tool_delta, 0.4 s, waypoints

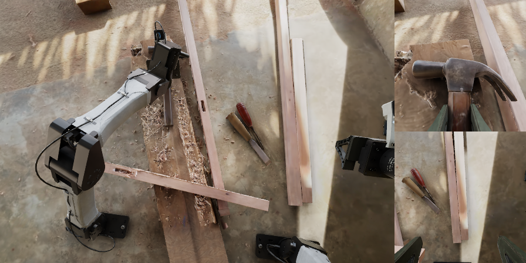R 353 465 88, 4 89 46, 99 1 -12, 92. L -121 657 433, -7 65 75, 100 1 9, 27. Camera 771, -1 96 26, 100 1 0

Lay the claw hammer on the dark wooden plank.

R500500500 L502497503502500499473
